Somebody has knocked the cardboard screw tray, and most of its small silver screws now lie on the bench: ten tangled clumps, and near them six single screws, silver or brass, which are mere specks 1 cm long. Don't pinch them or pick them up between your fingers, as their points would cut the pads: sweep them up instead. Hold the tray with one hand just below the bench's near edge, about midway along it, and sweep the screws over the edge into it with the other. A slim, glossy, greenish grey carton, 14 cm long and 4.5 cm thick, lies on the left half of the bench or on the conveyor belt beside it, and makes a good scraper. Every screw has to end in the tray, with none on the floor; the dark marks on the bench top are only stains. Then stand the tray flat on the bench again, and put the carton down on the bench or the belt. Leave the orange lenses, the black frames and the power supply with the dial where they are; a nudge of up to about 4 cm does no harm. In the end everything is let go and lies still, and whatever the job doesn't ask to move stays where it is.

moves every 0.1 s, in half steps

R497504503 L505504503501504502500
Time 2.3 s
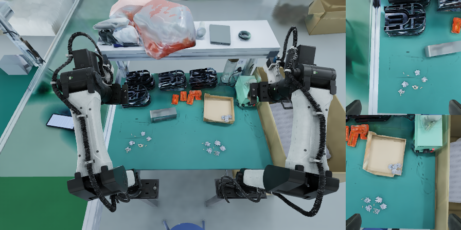C559 R580632349499588547600501502094 L443632347500589547600499503094

R493508506 L507508504499508502500
R483520515498502501500 L518522512497516505500
R475532523498504501500 L528534519496526509500
R468540536498506501493 L538546527497536513500
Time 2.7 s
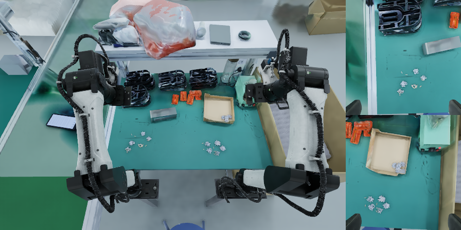C559 R576636350496590544600502504093 L446636348503590544600499495094

R470544543498510499493 L540548533498542517500
R470546548499512496492 L539548537499546519500
R470546550501514496495 L540548541501548518500
R472546549501514498493 L540550541501548518500
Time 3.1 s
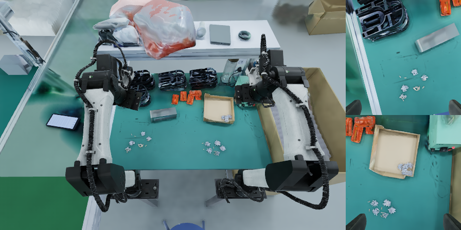C559 R569644355497592540600502503082 L453644352506591540596505473094

R472544551501514498495 L540552541499548519500
R471546552501514498494 L540550541501548518495
R469546552501514498500 L542550540501548518495
R468548550501514498494 L542552538499548519500
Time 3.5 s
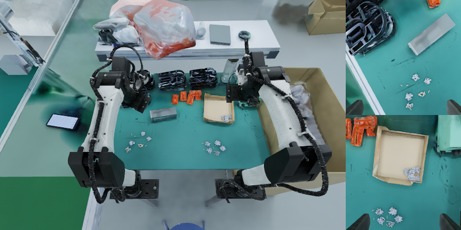C559 R563652361498593537600503500075 L460652357508593536586511451090

R470548550501514496500 L544552538499550519500
R468548548501514496494 L544552538499550519500
R468548548501514496495 L542554534499550519500
R468548548501512498493 L542554534499550519500
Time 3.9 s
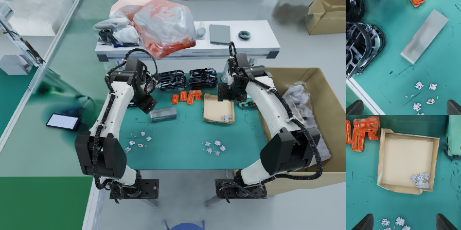C559 R556660367499594535600502497067 L467661362509594532571516431090

R467550546501512498500 L542556534498548517500
R467552546499512496494 L544556533497548518500
R467552544499512496500 L544558532497550518500
R465550547499512496494 L544558532497550518500
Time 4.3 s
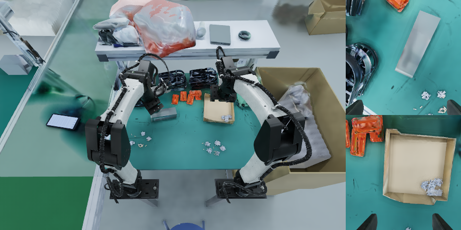C559 R550669372500595531600501495059 L474670366509596526552518416090

R466542549501512498500 L544552532498550517500
R461540556503512497492 L542556532500548516495
R458538559506512498494 L540556533500544515495
R463534554506510498500 L533550530501538512500
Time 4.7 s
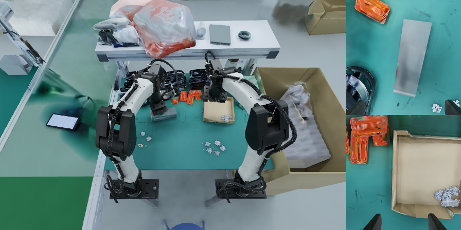C559 R543679378501596527600501492050 L480680370507597521531518407085

R472532543506510498500 L521544523502526508500
R483528536508510498500 L513534517504518505500
R488524532507508496500 L507530511503512503500
R493516527507506496500 L506530500501508504500
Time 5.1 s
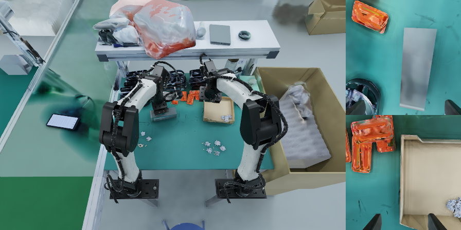C559 R540684381501596527599501489050 L482684373507597523523521405085

R495518520505504496500 L505530496497506503500
R498516517505504496500 L505524495497506503500
R500520515505504495500 L503522497497504503500
R500526508503504495500 L502522493497504503500
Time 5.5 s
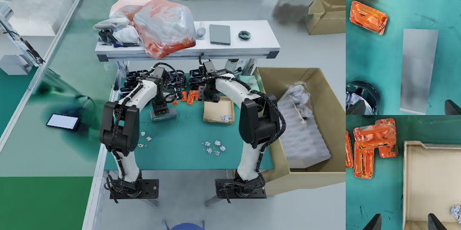C559 R539685383501596529599502489050 L482686373507597524523522405085

R503532503500504494500 L502522493497504503500
R502532501500504494500 L502520491495504504500
R503530503500504494500 L502518493495504504500
R503524503500504494500 L504516493495504504500
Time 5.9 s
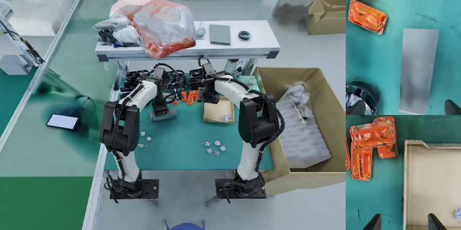C559 R539688383501596529599502489050 L482687373507597524523522405085

R505518503500504494500 L504516493497504503500
R504516501500504494500 L502512493
R504514501500502494500 L500508494
R506514498498502494500 L499504498
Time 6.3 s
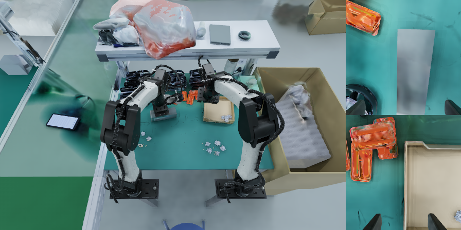C559 R539688383501595530599502488050 L483688372506597523521521404085

R506514498498502494500
R504514499
R504510499
R502504499
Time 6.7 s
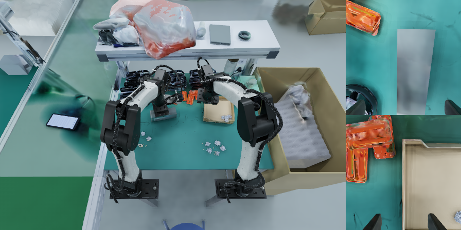C559 R539690383503596529599500488050 L483689372506597523521521404085

hold
hold
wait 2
R498514501 L499512498485500504500
R497528503 L501526498471500508500
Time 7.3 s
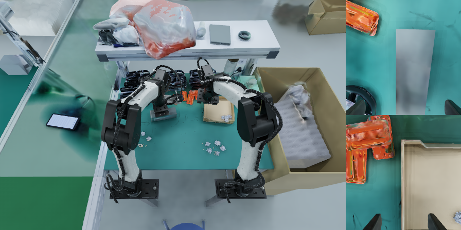C559 R540691383504596529599500488050 L483691373505598520521518404085

R497542503 L502532499461502511500
R493548506 L500526492456502512500
R494558508 L497534480465502509500
R494566508 L493546475477500506500
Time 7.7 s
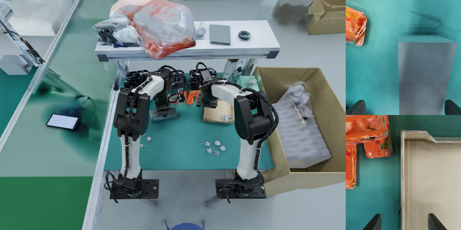C559 R539700383504596528599499488050 L484699376501600505520504402085

R496556507 L492540469485500504500
R496540509 L493534475488500503500
R494516514507500502460 L497520488494500502460
R494502514507500502460 L499508496498500501460
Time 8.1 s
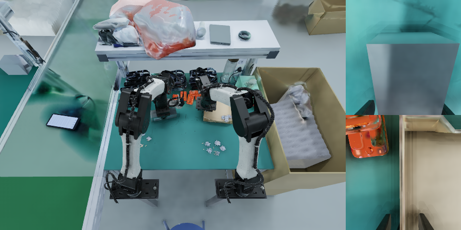C559 R539706383504596528599499487020 L483704373499600500520500402055

R496500509504500501471 L499502496498500501460
R499500502502500501490 L499500496498500501460
L498500494496500501460
R497504497 L498500494498500501460
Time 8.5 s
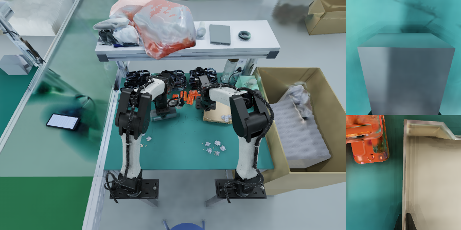C559 R540706384507595531599497488003 L483704373499600500519500402043

R495504497497500505500 L498500494498500501460
R493504498 L498500494
R493490496 L499486496
R493476496 L499472496
R491430488498502499499 L499448496
R488384480496504493499 L499426496
R489388484498504492499 L499428498
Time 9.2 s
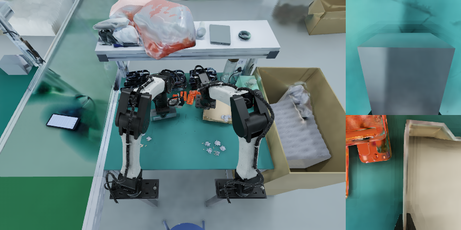C559 R538701384507595529599497487002 L483701373499600498519499402043

R494408485500502494499 L499440498
R506436484500502494499 L498454494
R515454488500502492499 L499456498
R513454494502500493500 L501456502
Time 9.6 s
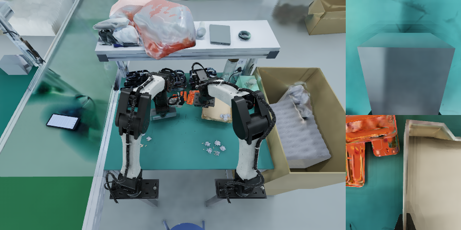C559 R537697382507596527599497486002 L483699372498600496519497402043

R512452499504500493500 L501460504
R511454501507500494500 L501468504
R509462504507500494500 L501480502
R509480502505500495500 L501494502
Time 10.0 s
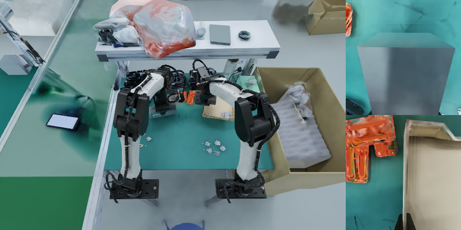C559 R537691382508595530599497485002 L483694372499600499519499402043

R506498500
R504506499 L501504502
R500506500 L501504502
R498506501 L501504502
